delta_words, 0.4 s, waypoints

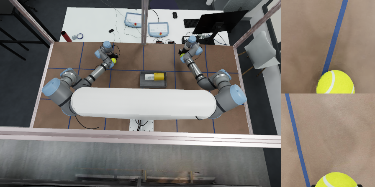R 510 1479 927, 0 100 0, 96 0 -26, 68. L -342 1515 890, 0 100 -1, 97 0 22, 87. Camera 1581, 0 96 29, 100 0 0

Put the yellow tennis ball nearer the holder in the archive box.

R left 134 up 31 near 97 ccw 5 tipright 1 close 41 L right 2 down 50 away 1 tipaway 0 close 5
